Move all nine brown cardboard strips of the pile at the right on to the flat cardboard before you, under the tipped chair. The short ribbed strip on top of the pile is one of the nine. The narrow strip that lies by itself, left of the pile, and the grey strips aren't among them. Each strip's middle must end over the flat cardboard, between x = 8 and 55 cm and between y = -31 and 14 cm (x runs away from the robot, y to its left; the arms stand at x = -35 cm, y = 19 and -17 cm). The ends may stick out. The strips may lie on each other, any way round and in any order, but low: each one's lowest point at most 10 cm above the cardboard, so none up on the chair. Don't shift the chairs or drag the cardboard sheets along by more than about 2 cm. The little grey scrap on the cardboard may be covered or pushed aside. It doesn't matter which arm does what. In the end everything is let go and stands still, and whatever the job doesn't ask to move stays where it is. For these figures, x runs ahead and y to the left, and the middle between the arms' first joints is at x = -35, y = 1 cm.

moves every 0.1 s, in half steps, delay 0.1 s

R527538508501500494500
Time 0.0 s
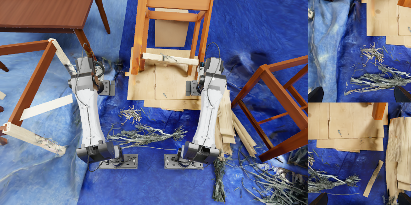C560 R554671366501589546600500499092 L440670367500588547600500501092

R554576515502502488500
R575602516502502484500
R578600512502500482500
R578596510503498479500
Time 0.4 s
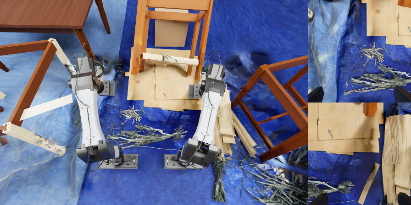C560 R563685370505588547600496496092 L440670367500588547600500501092

R578594510505498477500
R578596510503498477500
R580596510503498477500
R581602516499498478500
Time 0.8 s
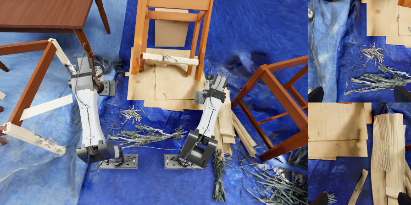C560 R575702373515585551599486494092 L440670367500588547600500501092

R581612518495498478500
R577606534495498478500
R573598547493498479500
R567586566493500479500
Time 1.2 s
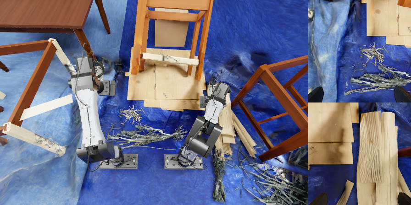C560 R588720380524582552597475494092 L440670367500588547600500501092

R567580576493500477500
R568568590495500480500
R571550608502500482500
R554562592506498485500
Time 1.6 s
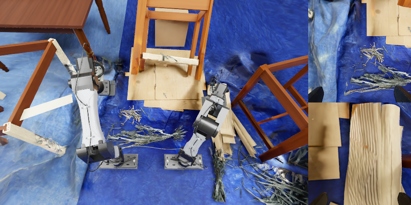C560 R598738391530583547595468495092 L440670367500588547600500501092

R537584568505498489500
R517574534
R509548523
R509506525505498493500
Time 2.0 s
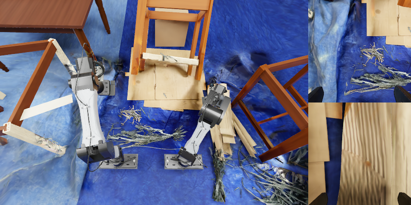C560 R603753398532582547594466495092 L440670367500588547600500501092

R509492523505498493500
R507492519503498496500
R507492519503498496500
R507490519505498495500
R507490519505498495500
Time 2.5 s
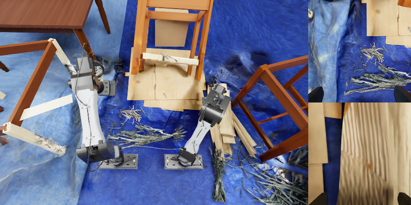C560 R604754399533581548594465495092 L440670367500588547600500501092

R504490518
R504492514
R503494508
R503498504
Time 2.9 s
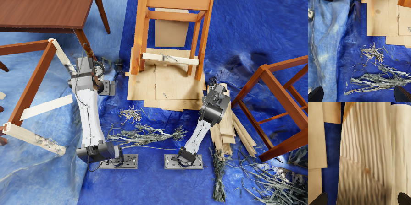C560 R604753401534580549593464495092 L440670367500588547600500501092

hold
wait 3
R506510499
R512520498
R514528496
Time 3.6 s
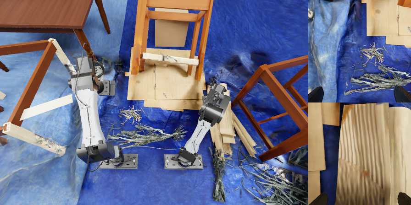C560 R605753401535579550593463495092 L440670367500588547600500501092

R513530494
R511516494
R511506494
R511498494
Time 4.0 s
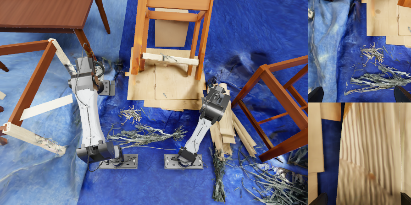C560 R605758402534580550593463496092 L440670367500588547600500501092

R509498495
R509500495
R509500495
R507500495500502500467
R504500497500500500467
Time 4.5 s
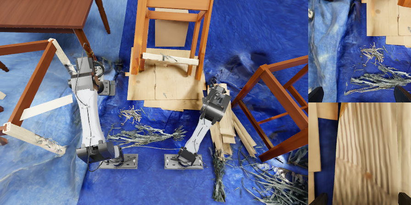C560 R606757401535580549593463495084 L440670367500588547600500501092

R500500500500500500484
R500500500500500502484
R500500500500500502484
R506454511509500495490
R511410523519500489490
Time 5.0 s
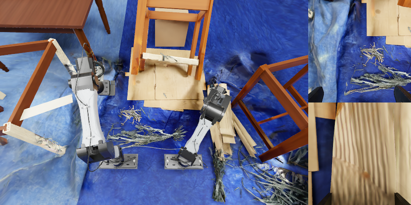C560 R607757401535580549593462495076 L440670367500588547600500501092

R485406482517500492490
R460408439515500494490
R442442411504496514490
R440476409495494535490
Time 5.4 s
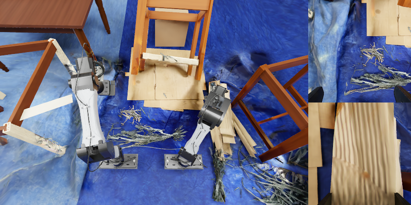C560 R604746397537575554591460492076 L440670367500588547600500501092

R440488413494492547490
R433484418499490551490
R425480421501490554490
R423478423501488554490
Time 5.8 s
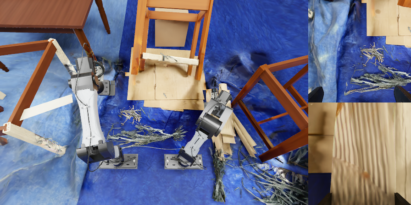C560 R597745381518586548598482495076 L440670367500588547600500501092

R441482451505490538490
R457484481509490521490
R467490496508492511490
R473494492503494508490
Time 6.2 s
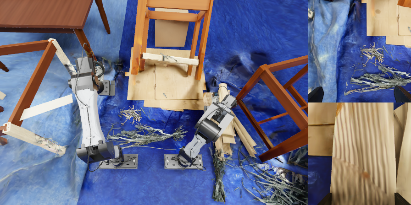C560 R592743374502587549600499497076 L440670367500588547600500501092

R476496489501496506490
R478496489501496504490
R483496492
R489496495
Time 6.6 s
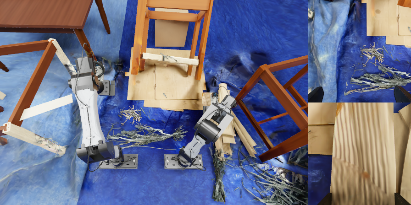C560 R590743374499587550600501499076 L440670367500588547600500501092

R494500497
R496500499
hold
hold
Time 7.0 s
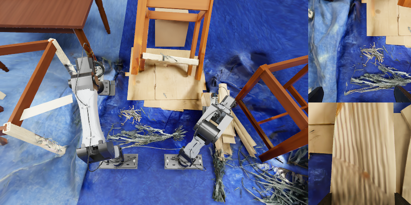C560 R589742373499587550600502499076 L440670367500588547600500501092

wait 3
R450508521
R401516543
R366520558
R366522558498510500490
R376522555498516500490
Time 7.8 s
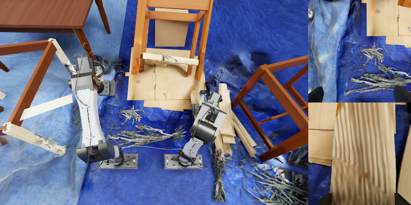C560 R571745380494586551600502508077 L440670367500588547600500501092

R380524556496520499490
R380530556494522499490
R381538558494524499490
R385526576499524496490
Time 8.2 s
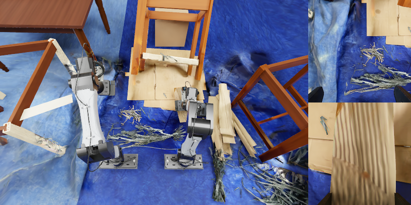C560 R545748388492587549599503511077 L440670367500588547600500501092

R386516586503524496490
R385516588505524495490
R382520584505524495490
R379524578503522496490
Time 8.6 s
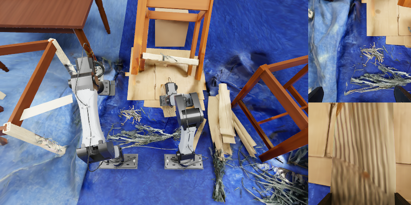C560 R521751399493587548600503510077 L440670367500588547600500501092

R377526579503520496490
R391544575505520495490
R404564569508518497490
R451562545503518496490
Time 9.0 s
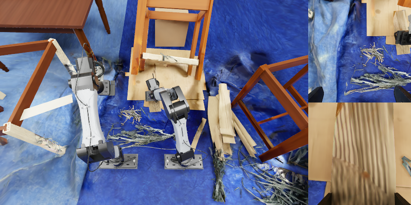C560 R499756410494587548600503508077 L440670367500588547600500501092

R487550526503516494490
R505524524505514495490
R505512526507512495490
R506510527507510495516
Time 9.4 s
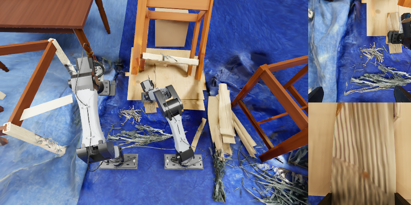C560 R494763411496588547600502505077 L440670367500588547600500501092

R505512526507510495516
R507514523507510495512
R507512521507510495500
R507514519505510495500
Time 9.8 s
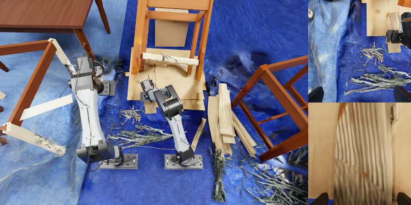C560 R494763412496588548600502504091 L440670367500588547600500501092

R506514517505508495500
R506514517505508495500
R506510513503506496500
R503504510502504498500
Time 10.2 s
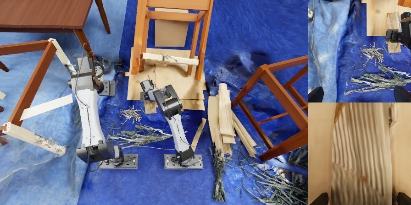C560 R495764413498587549600501502091 L440670367500588547600500501092

R499498508
hold
hold
R500504498
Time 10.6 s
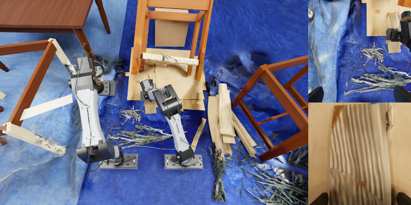C560 R495764414500587550600500500091 L440670367500588547600500501092

hold
hold
R493458511508500503500
R489418524517500508500
R536414501517500504500
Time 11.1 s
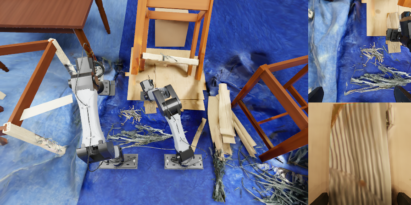C560 R495764414500587550600500500091 L440670367500588547600500501092

R586412477514502502500
R628432449506502497500
R651458436499500494500
R644470431495496493500
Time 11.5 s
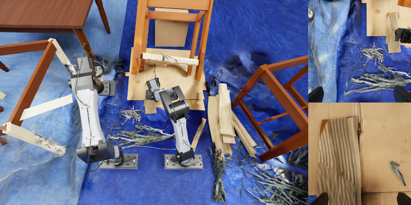C560 R508754410502583555600500496091 L440670367500588547600500501092

R631470426495492495500
R628466429497490496500
R628466429499490496500
R628470429499488494500
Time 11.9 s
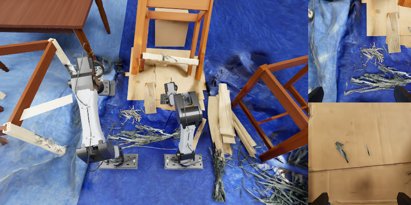C560 R533751399508585552600496492091 L440670367500588547600500501092

R624472427497486494500
R622474433497486494500
R623476437497486494500
R624480445499484496500
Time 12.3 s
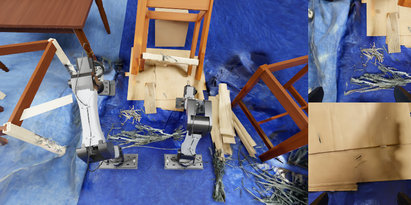C560 R558747390513586550599492489091 L440670367500588547600500501092

R625482453499482496500
R622482464501482496500
R624474478503482494500
R630468491507482493500
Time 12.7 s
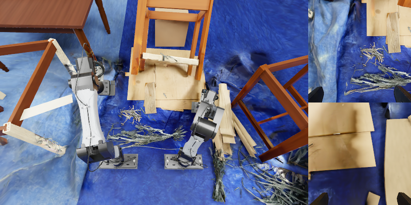C560 R583746381516587547598488487091 L440670367500588547600500501092

R630476489505482495500
R629482485504482497500
R629482487504482499500
R604520492506482499500
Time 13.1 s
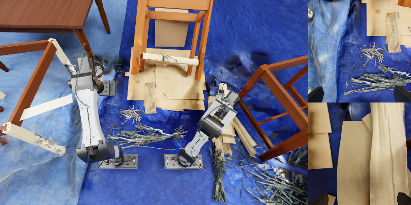C560 R608743378519586547598486487091 L440670367500588547600500501092

R578558498508482499500
R528568500506482503500
R500554500505484505500
R493514507508488503500
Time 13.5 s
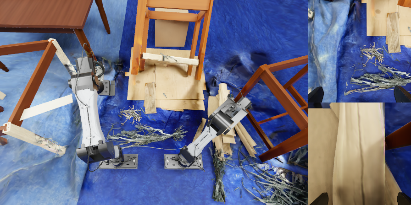C560 R622752377518586547598485490091 L440670367500588547600500501092

R491500505508490503500
R490498503506492503500
R490498501504492503500
R490498501504494503500
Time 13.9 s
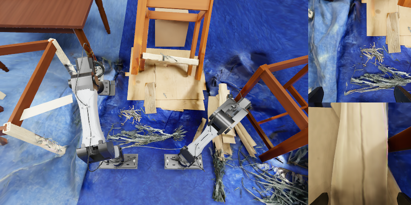C560 R622753377518586548598484492091 L440670367500588547600500501092

R490498501504494503500
R492500499504494503500
R494500497
R496500497
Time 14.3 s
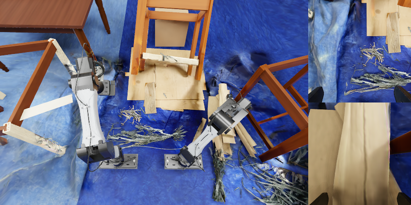C560 R621753378516585550599485494091 L440670367500588547600500501092

R496502497
R496502497
R496502497
R497502496
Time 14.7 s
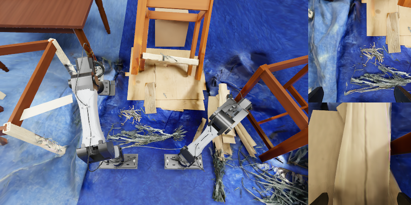C560 R621753378515585551599486495091 L440670367500588547600500501092

hold
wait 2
R504512499
R506524499
R506534497
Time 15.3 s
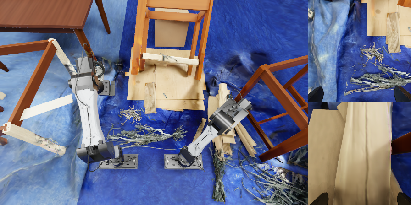C560 R621753378515584552599485495091 L440670367500588547600500501092

R499542494
R497534494
R497520496
R498512498
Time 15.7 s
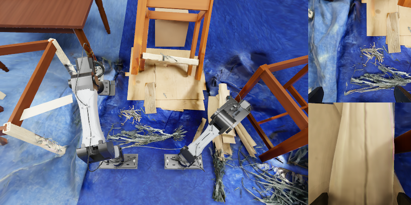C560 R622757378515584552599486495091 L440670367500588547600500501092

R498510498
R498510498
R498510498
R498510498498500502472
R498508498498500502471
R500504498500500500483
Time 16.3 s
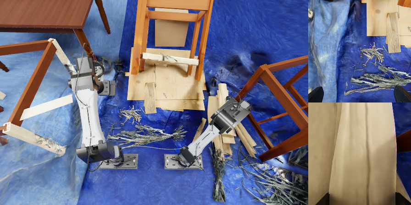C560 R622757377515585551599486495080 L440670367500588547600500501092

R500504500500500500484
R500504498498500502484
R509458509507500493490
R521414519516500486490
R474408505514500486490
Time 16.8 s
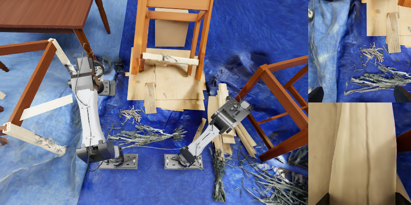C560 R622757378515584552599486495080 L440670367500588547600500501092

R426408492513500488490
R389426486501498506490
R374446492491496521490
R372456495486496528490
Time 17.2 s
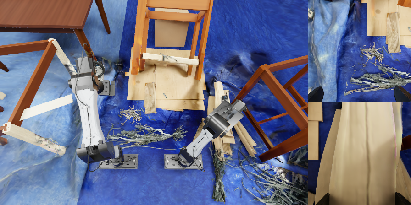C560 R609749374512585552599488497080 L440670367500588547600500501092

R374456494486498530490
R418460503494500517490
R465464511503504506490
R491470511506506499490
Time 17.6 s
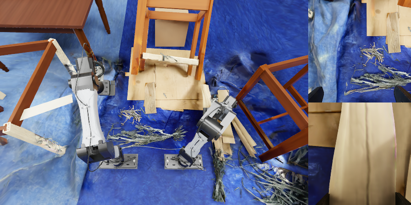C560 R591747372496590543600503501080 L440670367500588547600500501092

R495472509506504499490
R495472509
R495472509
R495476509
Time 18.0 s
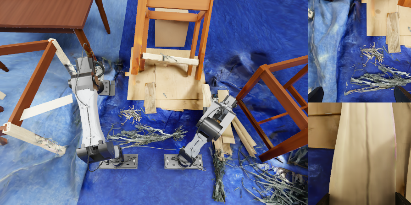C560 R591745372497590544600504499080 L440670367500588547600500501092

R495488505
R496496501
hold
hold
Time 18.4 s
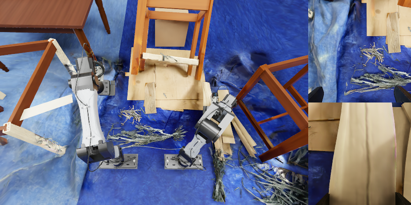C560 R590743373498589545600503499080 L440670367500588547600500501092

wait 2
R448508517499500496490
R396518534499500494490
R363524548499502492490
R369528550497512490490
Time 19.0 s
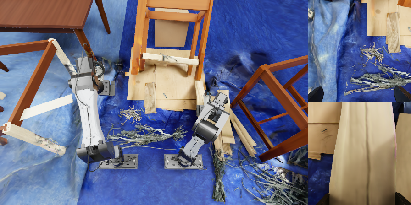C560 R577745377496588546600502505080 L440670367500588547600500501092

R389532563497520490490
R403536577497522490490
R424550597493524493490
R437548621497522490490
